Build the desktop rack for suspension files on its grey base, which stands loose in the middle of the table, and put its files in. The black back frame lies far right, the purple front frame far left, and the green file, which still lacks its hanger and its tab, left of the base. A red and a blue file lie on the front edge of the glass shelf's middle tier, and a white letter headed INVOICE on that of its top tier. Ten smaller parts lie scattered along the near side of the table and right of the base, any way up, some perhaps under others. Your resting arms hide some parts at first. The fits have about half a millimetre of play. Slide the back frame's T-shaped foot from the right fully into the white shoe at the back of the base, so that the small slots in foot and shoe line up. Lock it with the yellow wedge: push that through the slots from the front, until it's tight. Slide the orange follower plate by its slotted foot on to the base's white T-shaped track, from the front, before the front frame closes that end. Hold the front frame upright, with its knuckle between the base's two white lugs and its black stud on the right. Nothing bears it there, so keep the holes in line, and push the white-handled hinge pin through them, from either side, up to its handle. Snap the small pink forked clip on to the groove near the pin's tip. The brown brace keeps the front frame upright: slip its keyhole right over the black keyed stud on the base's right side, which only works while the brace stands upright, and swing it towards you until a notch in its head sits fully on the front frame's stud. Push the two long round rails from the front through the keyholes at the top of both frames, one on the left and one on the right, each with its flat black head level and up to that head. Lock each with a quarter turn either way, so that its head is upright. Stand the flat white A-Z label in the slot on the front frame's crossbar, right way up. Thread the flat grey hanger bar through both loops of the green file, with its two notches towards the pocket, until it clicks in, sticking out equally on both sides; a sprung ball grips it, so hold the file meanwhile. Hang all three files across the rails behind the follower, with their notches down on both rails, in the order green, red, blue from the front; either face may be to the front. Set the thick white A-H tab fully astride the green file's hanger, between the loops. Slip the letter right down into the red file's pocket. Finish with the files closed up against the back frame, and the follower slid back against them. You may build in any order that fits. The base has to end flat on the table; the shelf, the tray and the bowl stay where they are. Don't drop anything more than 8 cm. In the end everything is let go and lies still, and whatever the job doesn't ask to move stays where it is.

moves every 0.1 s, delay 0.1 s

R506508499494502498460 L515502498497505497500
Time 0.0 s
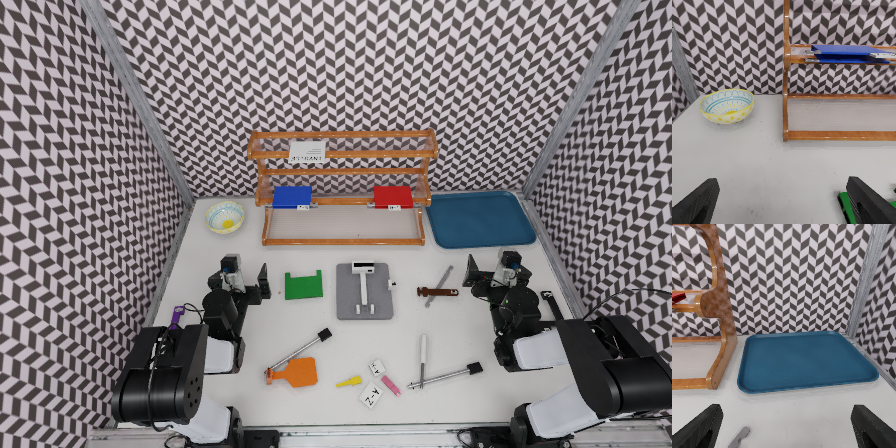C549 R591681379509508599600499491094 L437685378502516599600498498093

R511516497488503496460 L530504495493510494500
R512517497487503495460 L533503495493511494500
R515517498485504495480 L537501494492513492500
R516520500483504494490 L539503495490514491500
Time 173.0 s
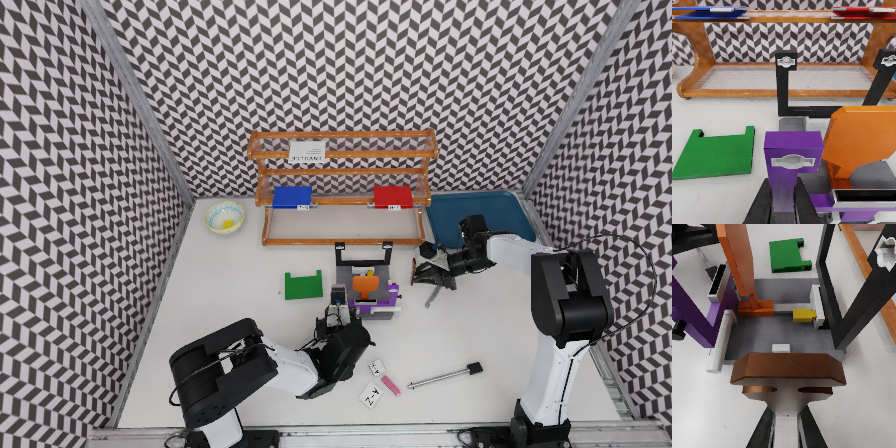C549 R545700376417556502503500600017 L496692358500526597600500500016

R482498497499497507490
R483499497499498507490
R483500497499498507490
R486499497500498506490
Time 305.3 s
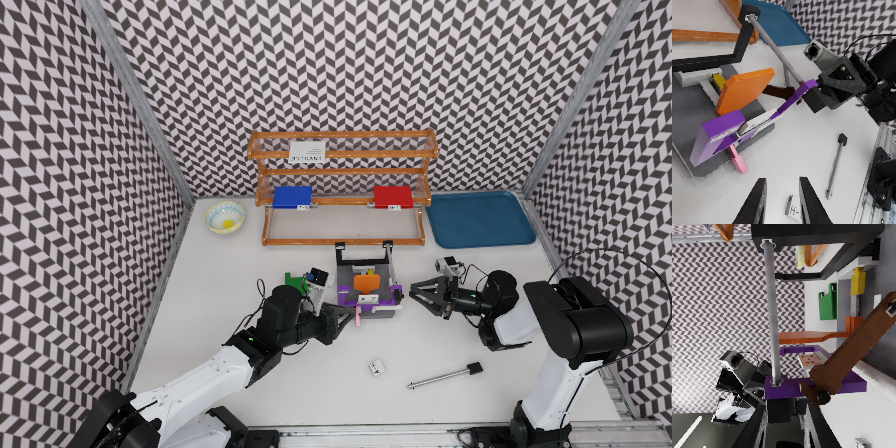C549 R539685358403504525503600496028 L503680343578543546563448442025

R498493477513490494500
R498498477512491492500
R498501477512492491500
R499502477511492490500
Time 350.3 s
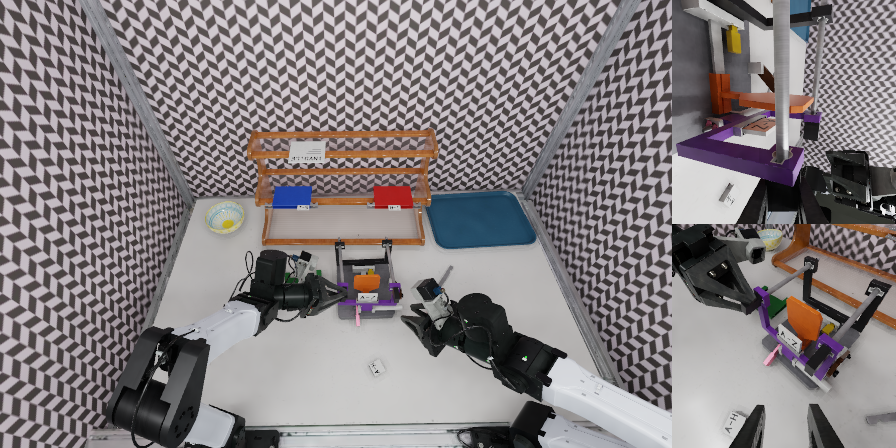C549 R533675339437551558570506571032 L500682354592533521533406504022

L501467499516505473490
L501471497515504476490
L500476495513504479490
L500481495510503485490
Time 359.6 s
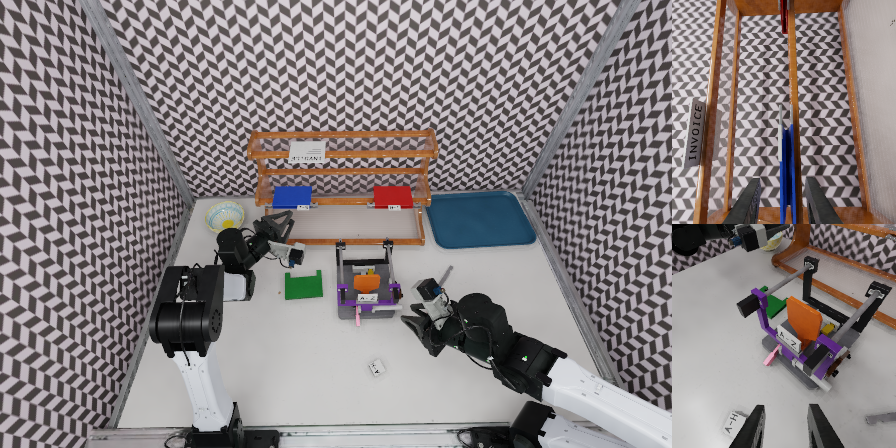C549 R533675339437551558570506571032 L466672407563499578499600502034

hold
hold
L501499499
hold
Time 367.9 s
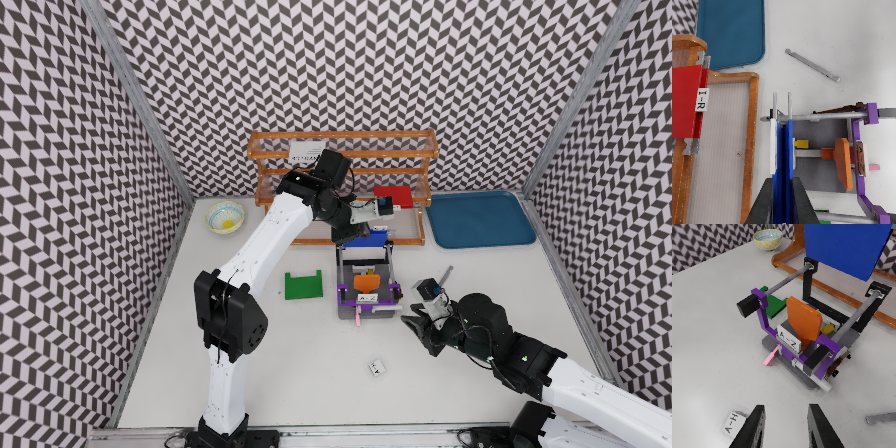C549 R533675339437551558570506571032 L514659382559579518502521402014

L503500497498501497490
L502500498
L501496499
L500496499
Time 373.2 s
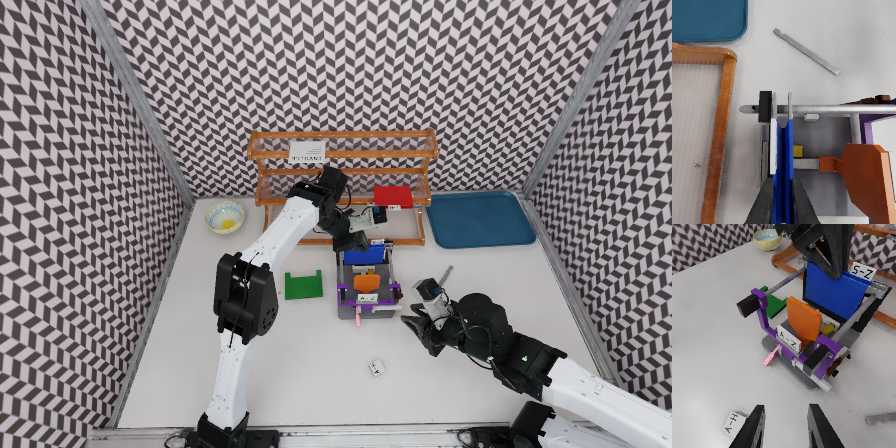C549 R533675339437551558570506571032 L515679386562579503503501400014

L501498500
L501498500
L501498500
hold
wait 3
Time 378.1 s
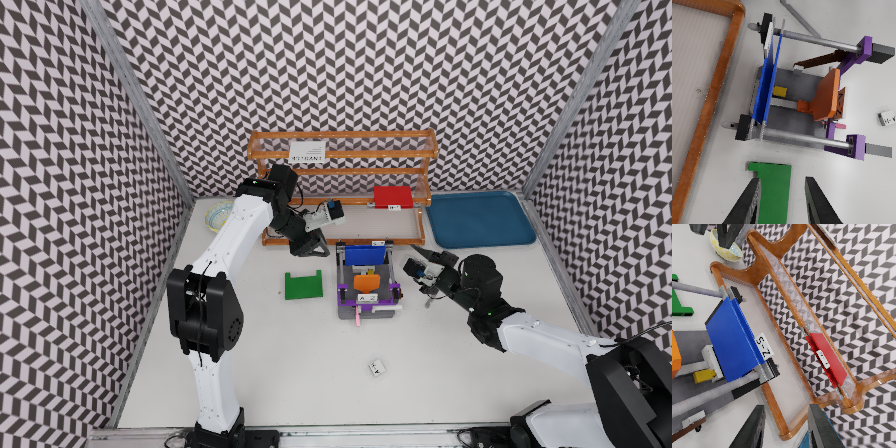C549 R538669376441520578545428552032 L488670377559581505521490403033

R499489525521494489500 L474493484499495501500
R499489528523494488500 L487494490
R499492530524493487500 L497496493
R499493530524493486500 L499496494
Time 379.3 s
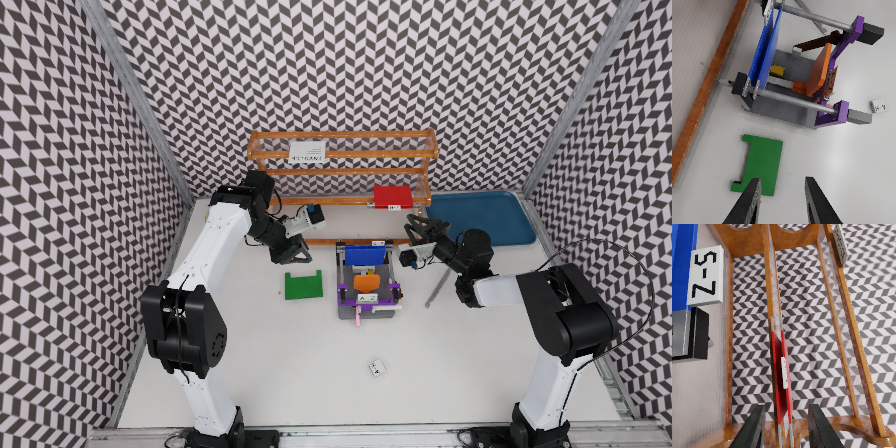C549 R541671402434501575510401509032 L479668373558581507527490404033

R499506508506496495500
R499507508504497495500
R500508509504497495500
R500508509503497496500
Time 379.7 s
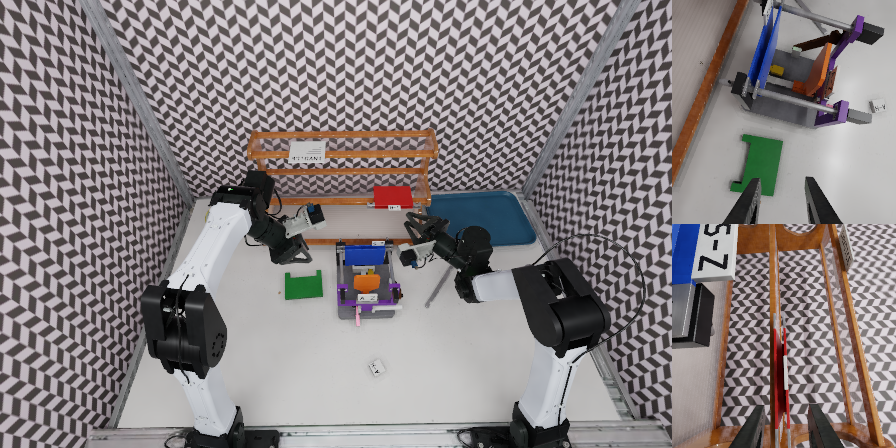C549 R541671404432499574505400504032 L479668373558581507527490404033

R500509508502498496500
R499508505501498497500
R499506503
R499506502
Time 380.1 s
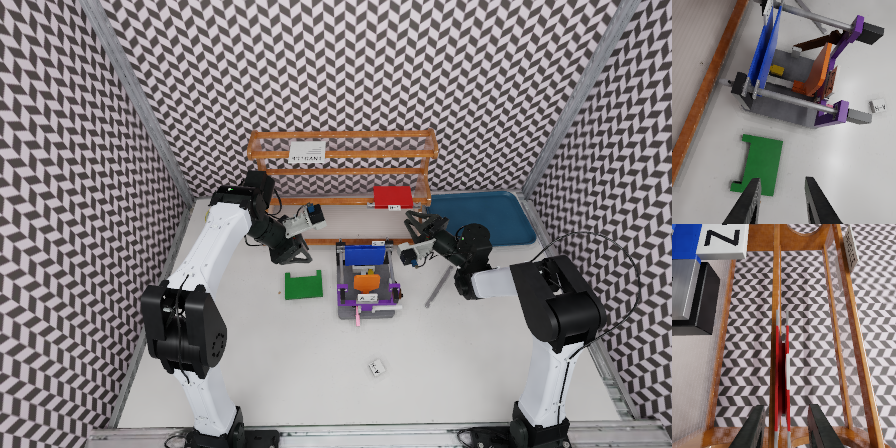C549 R541672406432499573502400501032 L479668373558581507527490404033

R499507502
R500507502
R500506502
R500503501
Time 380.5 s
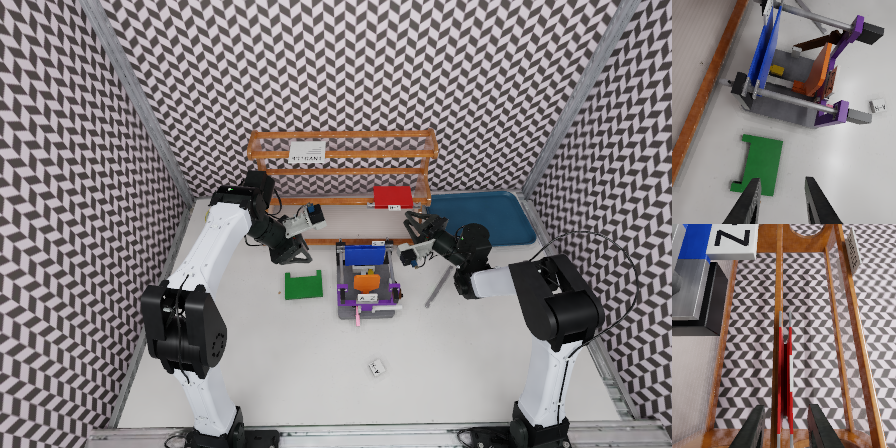C549 R541673406431500572501400501032 L479668373558581507527490404033

hold
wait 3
R500500507
R501499514
R501500513
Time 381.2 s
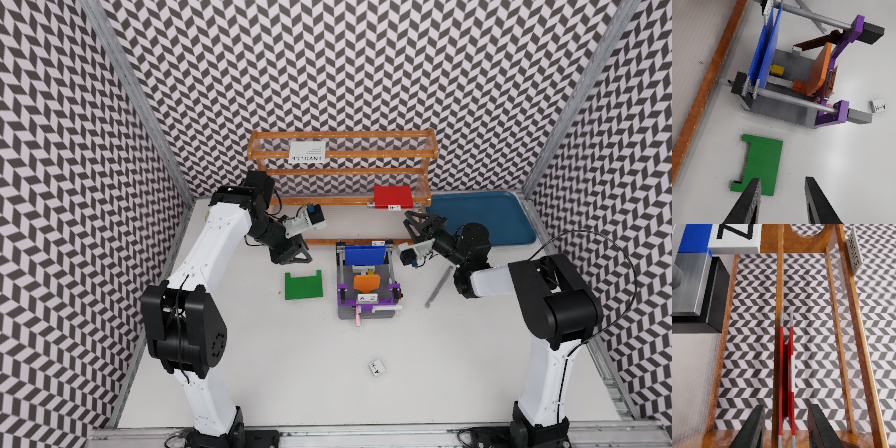C549 R540673408431499572501400500032 L479668373558581507527490404033

R502503513
R501505511
R500506511
R500506508
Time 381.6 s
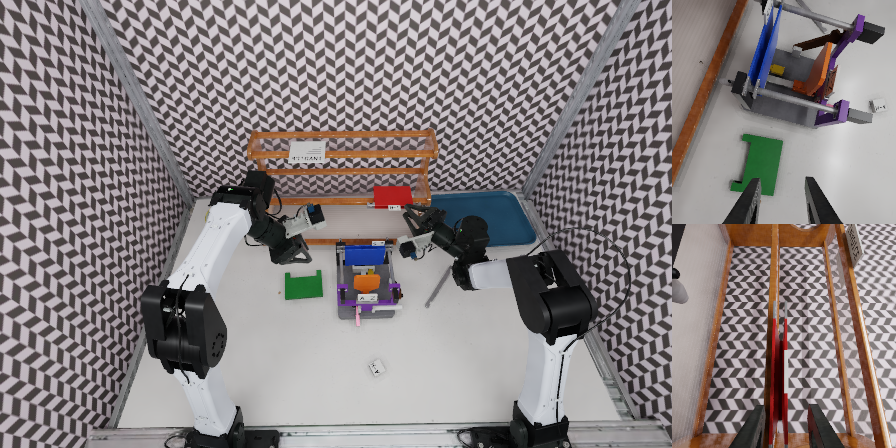C549 R541672412431498572501400499032 L479668373558581507527490404033

R500506507
R501505508
R501505507
R502505506
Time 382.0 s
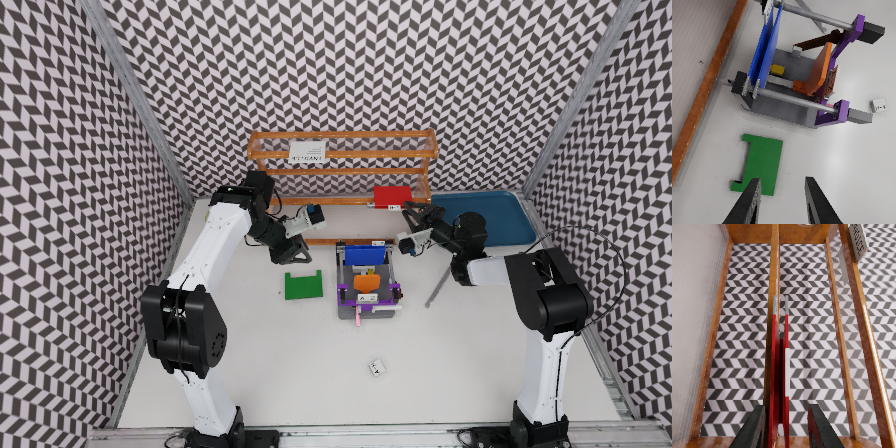C549 R540672415431498572501400499032 L479668373558581507527490404033

R501506505
R501505504
R501505504
R500505502
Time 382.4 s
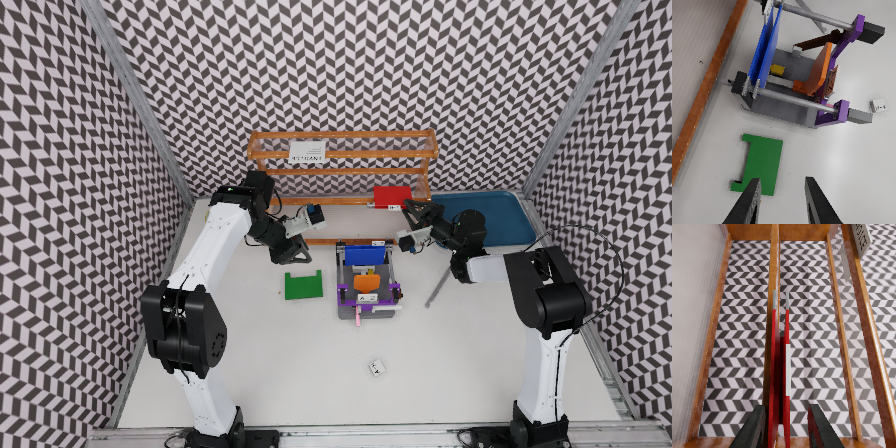C549 R541672416431499572501400499032 L479668373558581507527490404033

R500505502
R500505501
R501504501
R501504500
R500504500
R500504500
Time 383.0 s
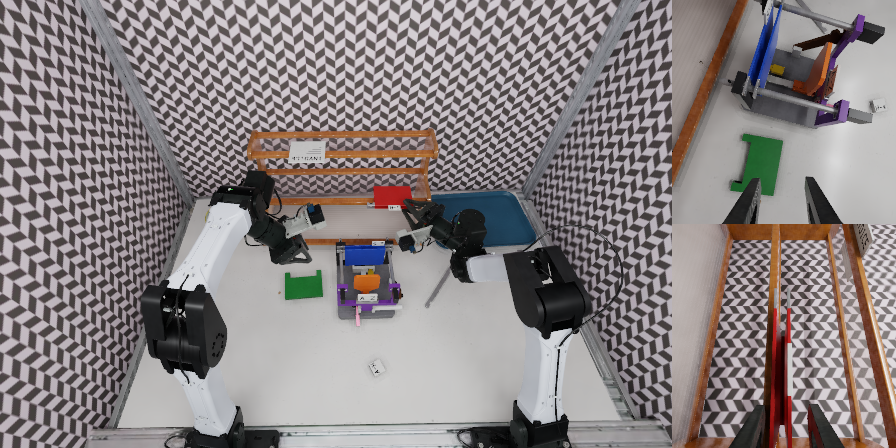C549 R541672417431499572501400500032 L479668373558581507527490404033

R500503500
R500502500
hold
hold
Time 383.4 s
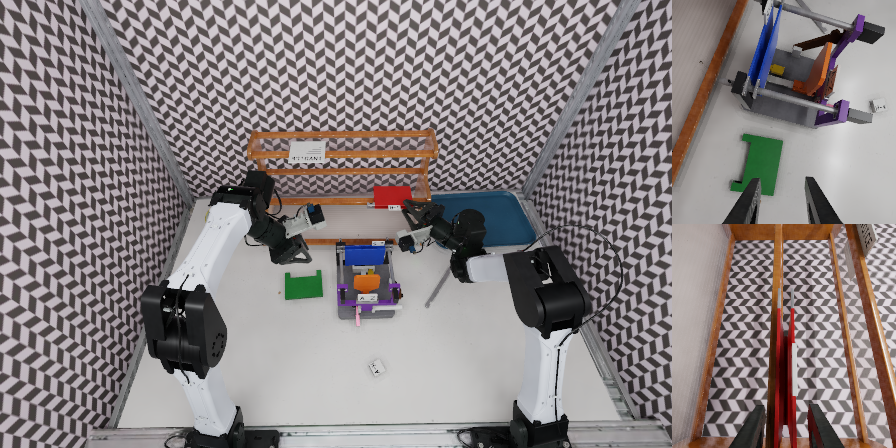C549 R541673417431500572501400501032 L479668373558581507527490404033

hold
R501500500500500501468
R500500500500500501468
R500500500500500501488
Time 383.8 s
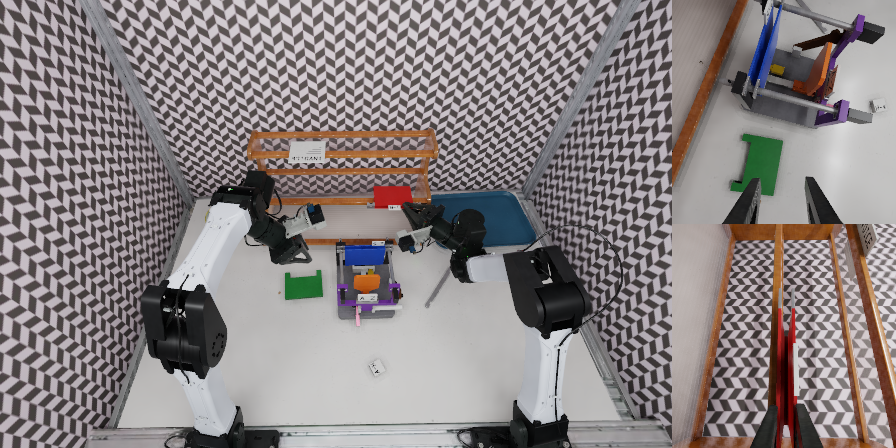C549 R541673417431500572501400501014 L479668373558581507527490404033

R500500500500500500487
R501500500500500500487
R501497500
R501495500
R499493487
R497491474
R496487468497499500490
R497482469494499501490
R492478474490497501490
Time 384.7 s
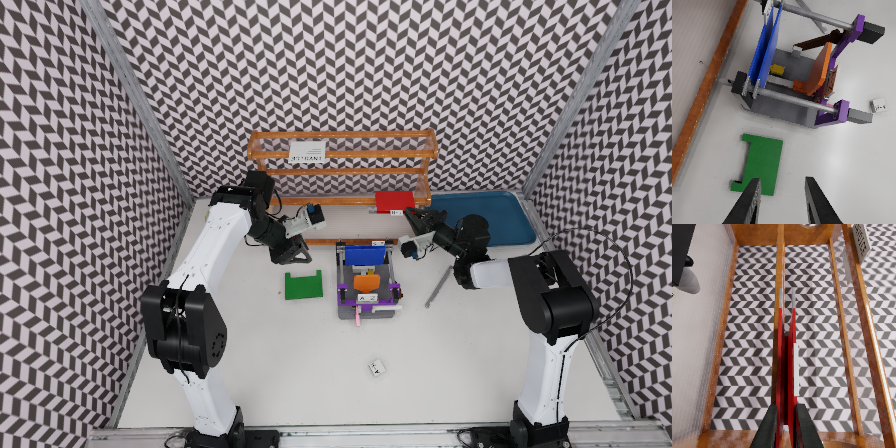C549 R542673411431502572500400503014 L479668373558581507527490404033

R489474475487496502490
R487473474484496502490
R486475473481495502490
R485479473478495502490
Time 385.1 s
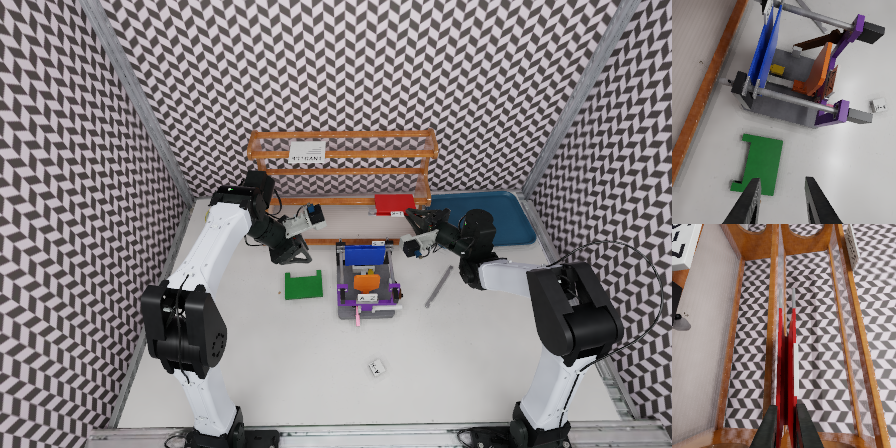C549 R540668405429511570501401517014 L479668373558581507527490404033

R485480475477495502490
R484479475477495502490
R484478474477495502490
R484479472476495502490
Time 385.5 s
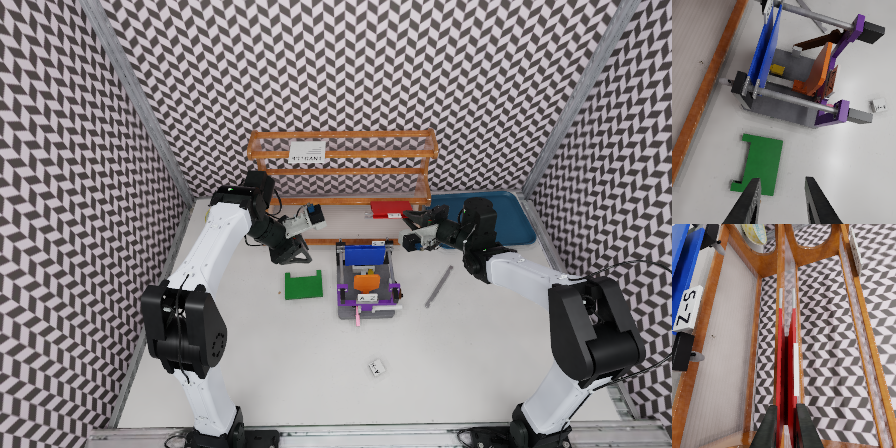C549 R538664401428526564502408538014 L479668373558581507527490404033

R484479471475495502490
R484479470475495502490
R484479469474495502490
R484480467473495502490
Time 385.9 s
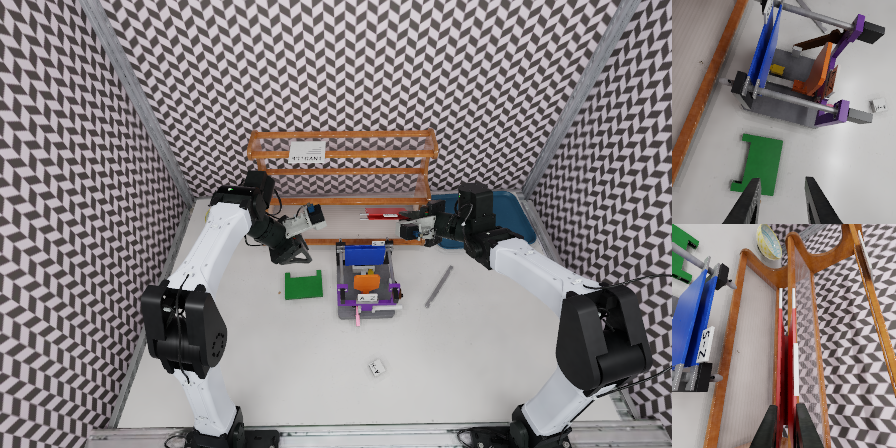C549 R534661396427540555501420560014 L479668373558581507527490404033

R484480466473495502490
R483484466472496502490
R483490466470496501490
R483497467468496500490
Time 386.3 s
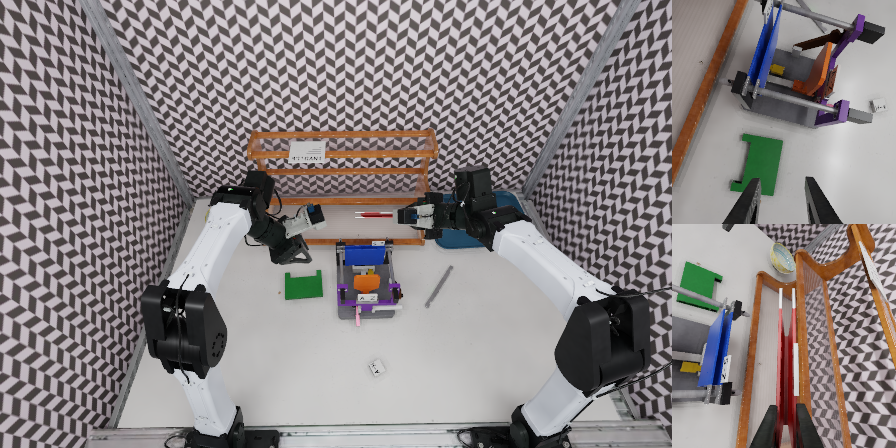C549 R531653391425550544501435576014 L479668373558581507527490404033

R484500467466497499490
R484500466466497499490
R484498464467498499490
R484499464467498498490
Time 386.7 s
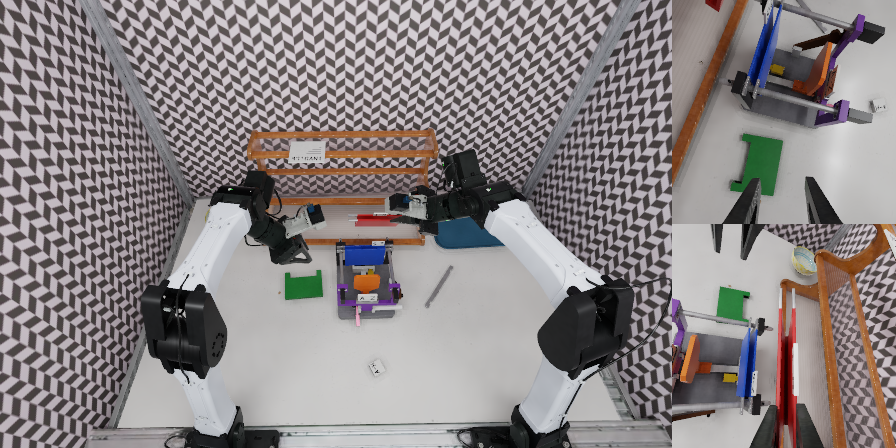C549 R527652387427562529500458591014 L479668373558581507527490404033

R485500464467498498490
R486507468470498498490
R488512470473498499490
R490513472477498499490
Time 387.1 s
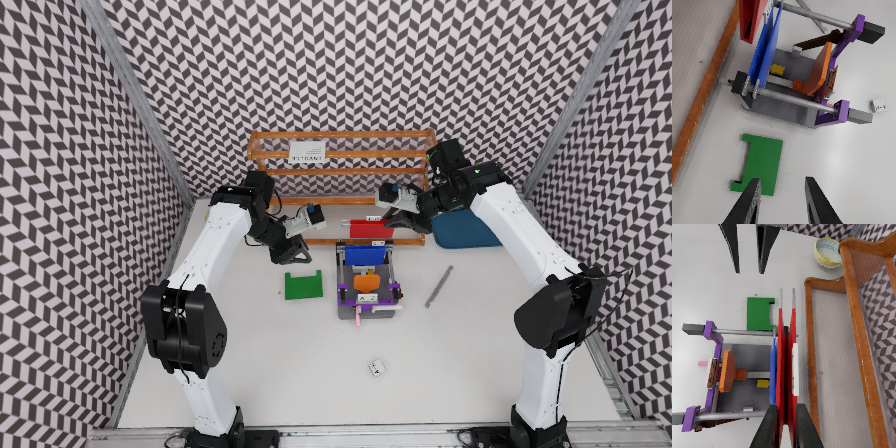C549 R523653384429570513500482598014 L479668373558581507527490404033

R490508476482498500490
R492502481488498502490
R493499485493498503490
R494499488495497503490
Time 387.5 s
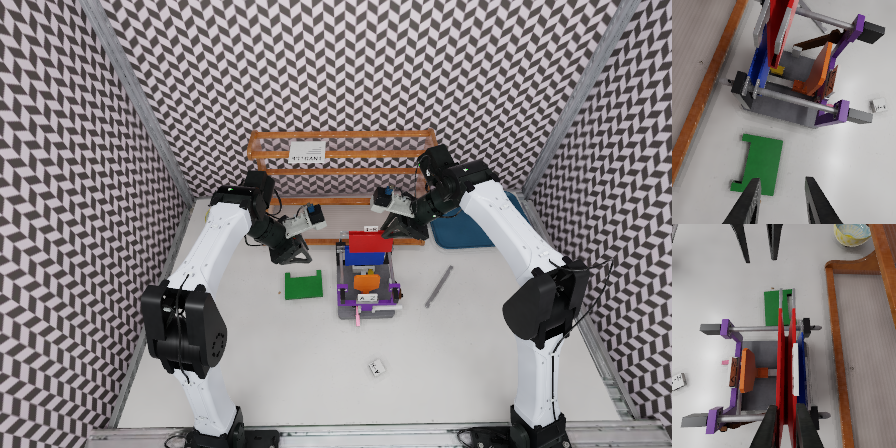C549 R522659381432573503501497600014 L479668373558581507527490404033

R494501490496497503490
R495502491496497503490
R495502491496497503490
R495501491497497504490
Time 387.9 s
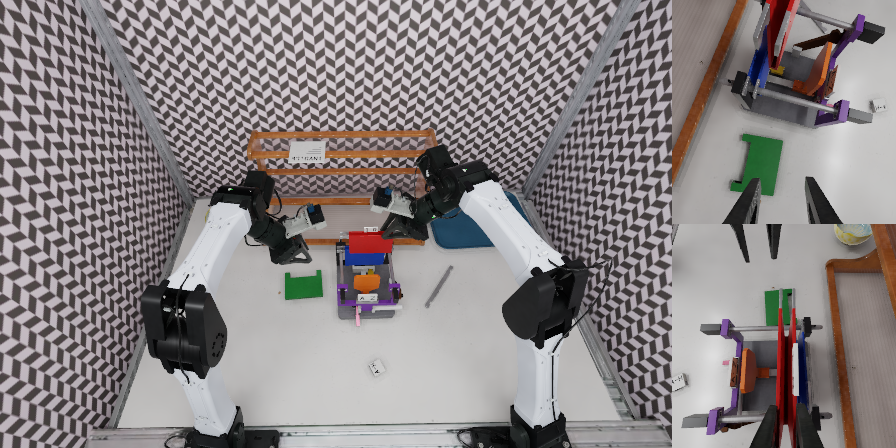C549 R522659381432573502502498600014 L479668373558581507527490404033

R495500491497497504490
R495498491497497504490
R495495491498497504490
R495494491498497504490
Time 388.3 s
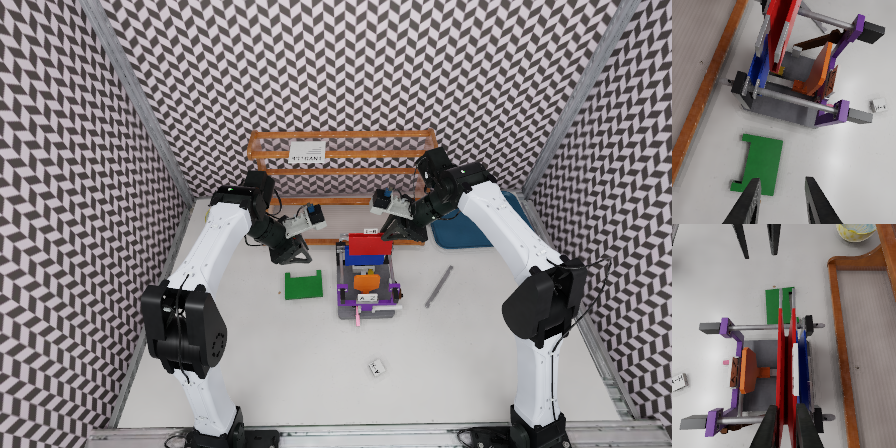C549 R522661381432573501501499600014 L479668373558581507527490404033

R496495492498498503490
R497496493499498502490
R498497494
R499497495
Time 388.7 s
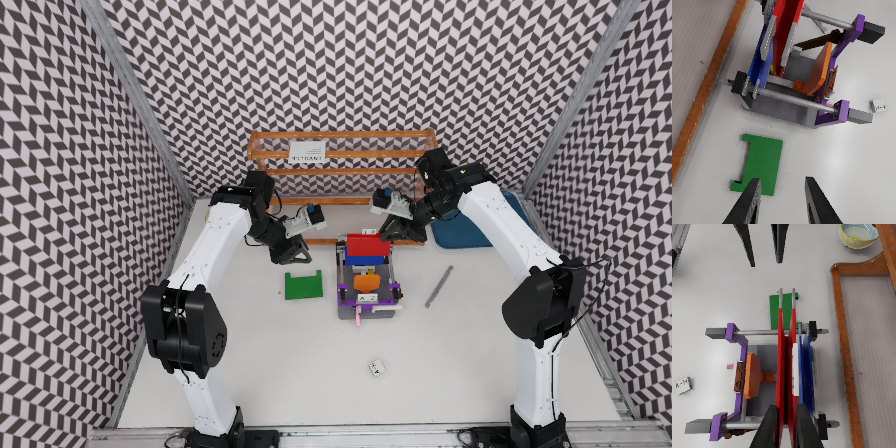C549 R521660380430571499500501600014 L479668373558581507527490404033

R500497496
R500497497
R500496497
R500495498
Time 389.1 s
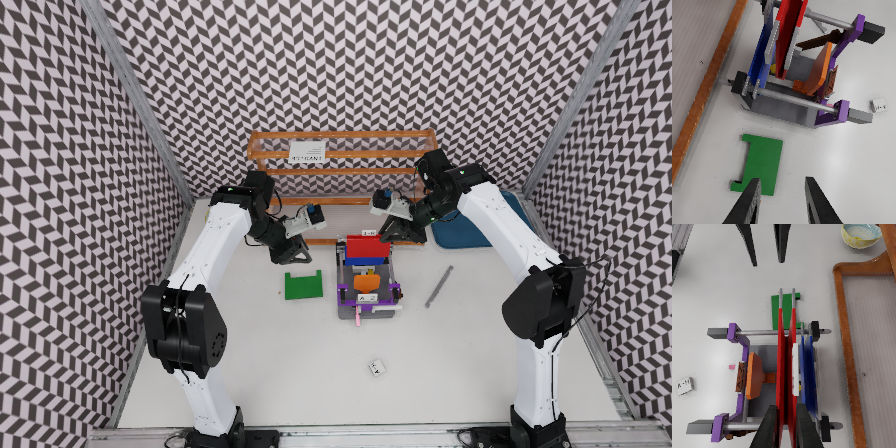C549 R521660379430571498500502600014 L479668373558581507527490404033

R500495498
R500495499
R500496500
hold
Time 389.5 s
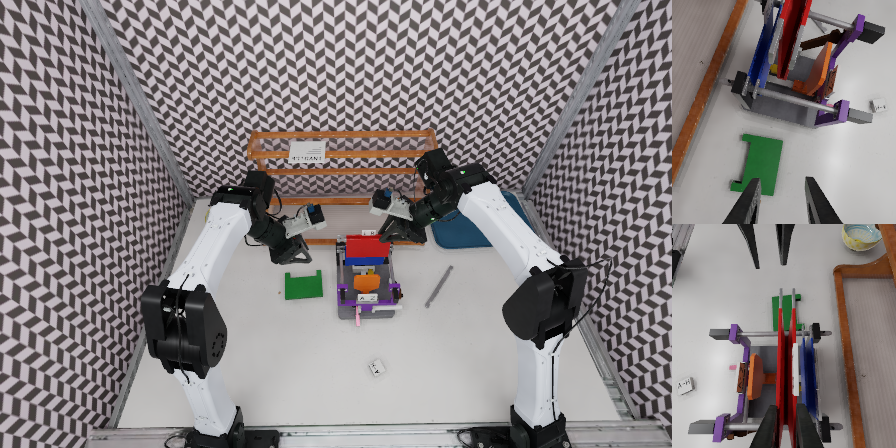C549 R521660379429571499499501600014 L479668373558581507527490404033

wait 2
R499501500500499500490
R498502498
R496503501501498500490
R495504503
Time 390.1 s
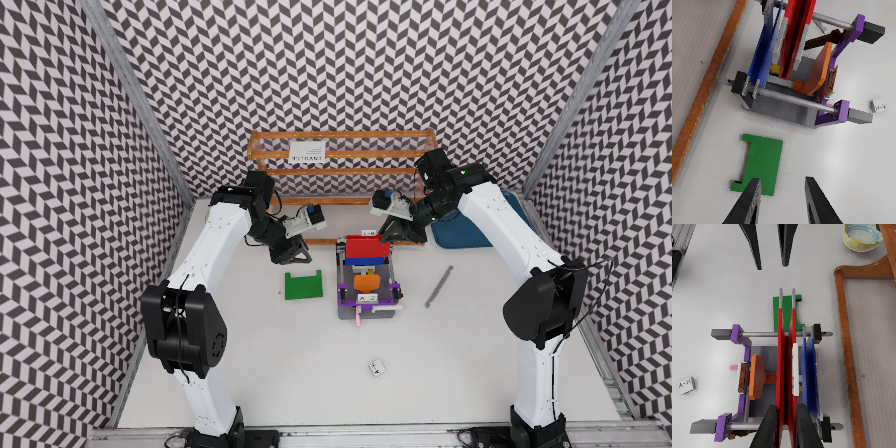C549 R520659378430571498499501600014 L479668373558581507527490404033

R497507504
R498510504
R499514504
R499517504
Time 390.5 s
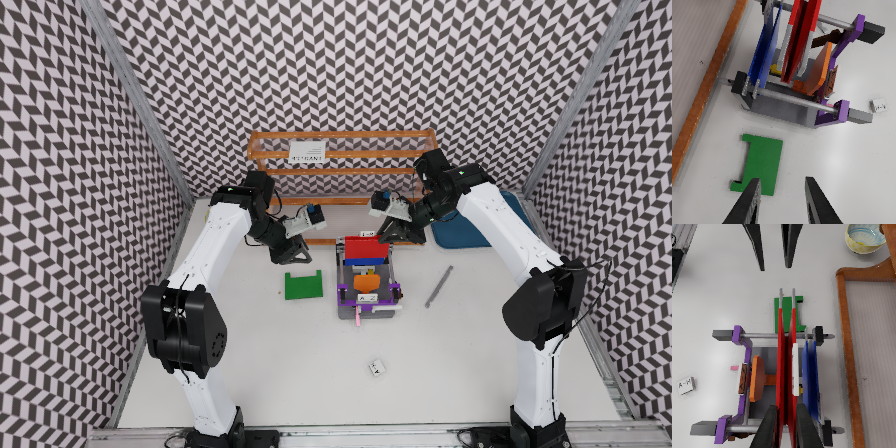C549 R520660378430571498497500600014 L479668373558581507527490404033

R499513504
R499509503
R499508502501500501490
R500509500500500500490
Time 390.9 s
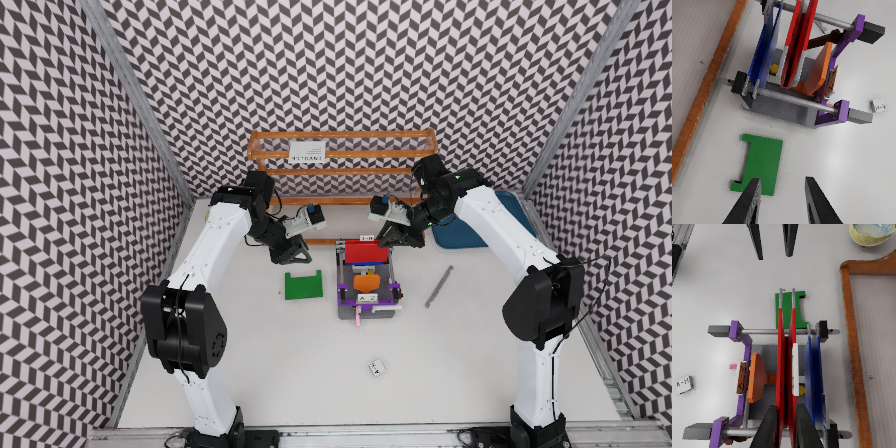C549 R520664378430571497497502600014 L479668373558581507527490404033

R500505501
R499502502
R499500502
R499500502
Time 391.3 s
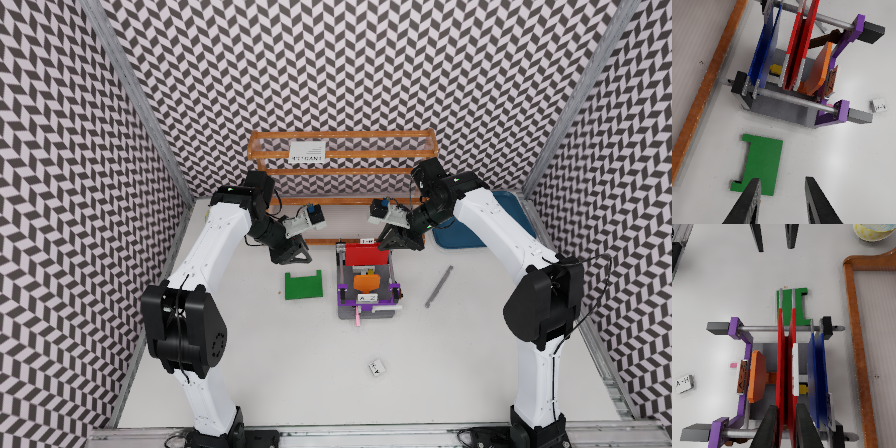C549 R520666378430572496497503600014 L479668373558581507527490404033

R500500502
hold
hold
hold
hold
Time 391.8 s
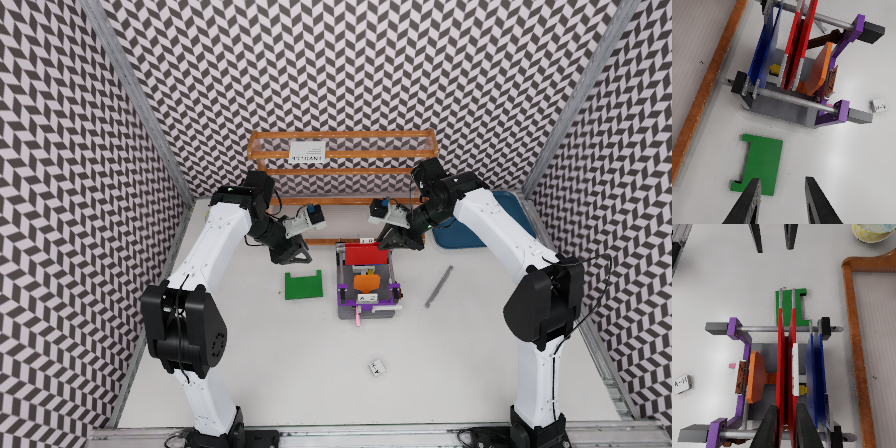C549 R520666378430572496497502600014 L479668373558581507527490404033

hold
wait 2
R500503504502501501490
R499506508504501501490
R499510507504501501490
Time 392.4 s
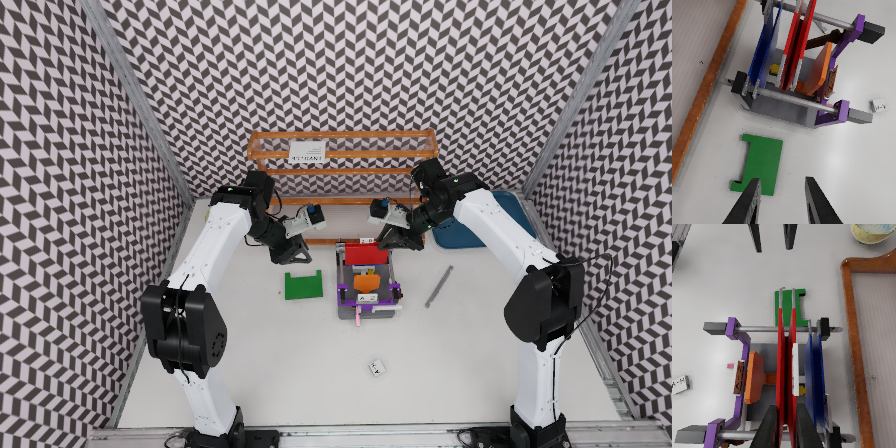C549 R520666378430571497497501600014 L479668373558581507527490404033

R500511507503501501490
R500513505
R500513505
R501513505
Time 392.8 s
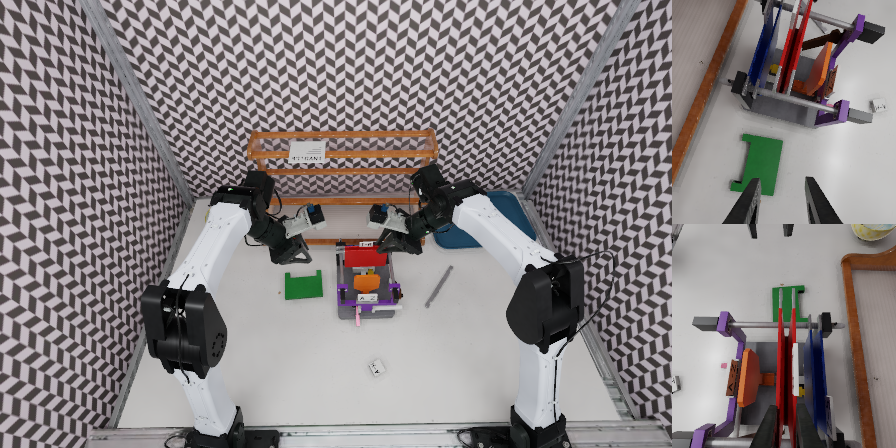C549 R520671379430571498497500600014 L479668373558581507527490404033

R501513505
R500508505
R501506505
R501506504
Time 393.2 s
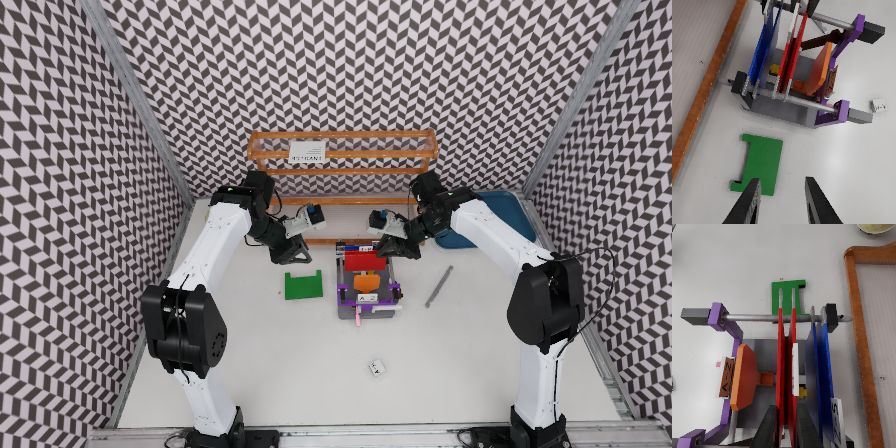C549 R520675379429571498497500600014 L479668373558581507527490404033

R502508502
R502507502500501500490
R502506502499501499490
R502506501
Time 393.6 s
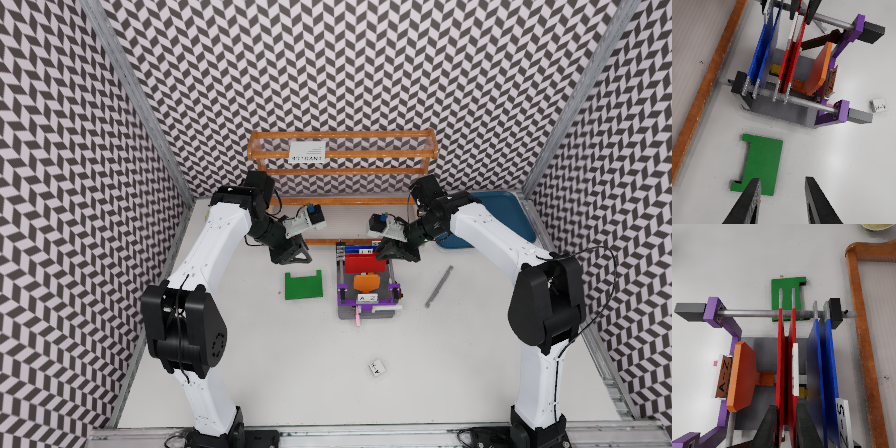C549 R520677378429571498497499600014 L479668373558581507527490404033

R502507501
R502507501
R502504502
R502502502
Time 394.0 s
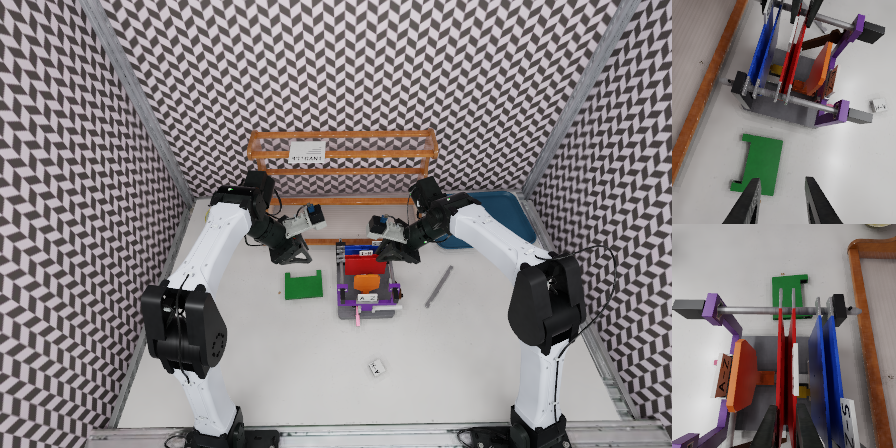C549 R520679378430571498497500600014 L479668373558581507527490404033

R502502502
R502502502
R502501502
R502501502
R502501502
R502501502
R501501501
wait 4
R501502500499500500490
R502502500498500500490
R501502500
R500503500497500500490
R500504501
R500504503
R499505504
R499507504
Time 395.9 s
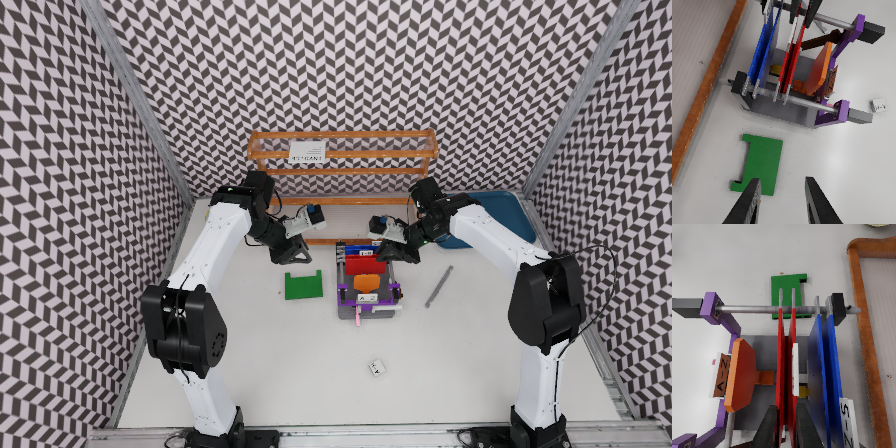C549 R520679378430571498497500600014 L479668373558581507527490404033

R499509502
R500512501497500500490
R500512500496500500490
R500512500496500500490
R500512500496500500490
R500512500496500500490
R500512500496500500490
R500512500496500500490
R499509499497500500490
